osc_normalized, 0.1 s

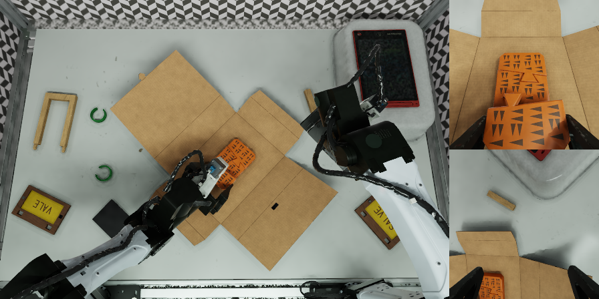R 360 -232 165, 36 -16 -92, -71 -69 -16, 90. L 291 17 47, 57 -57 -59, -70 -71 1, 76. Camera 155 7 851, 25 -1 -97, -1 -100 1

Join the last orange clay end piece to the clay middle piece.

[0.000, 0.000, 0.000, 0.000, 0.000, 0.000, -0.97, 0.008, 0.004, -0.016, 0.001, 0.005, 0.000, -0.34]
